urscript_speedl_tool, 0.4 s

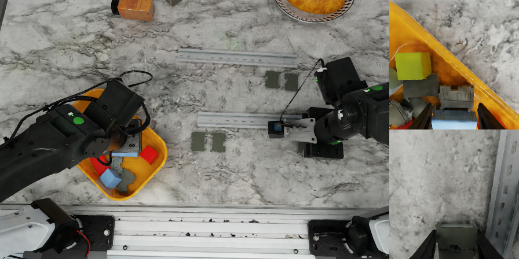R 210 696 186, -18 98 1, 5 0 100, 46. L -191 674 205, -1 95 30, 100 1 -1, 55. Camera 712, -5 95 30, 100 5 0

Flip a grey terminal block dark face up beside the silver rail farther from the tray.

speedl(in_tool([0.001, 0.001, 0.000, 0.00, 0.00, -0.01]), a=5) # right
rq_move(154) # right
speedl(in_tool([0.000, -0.001, -0.001, 0.00, 0.00, 0.00]), a=5) # left
rq_move(99) # left
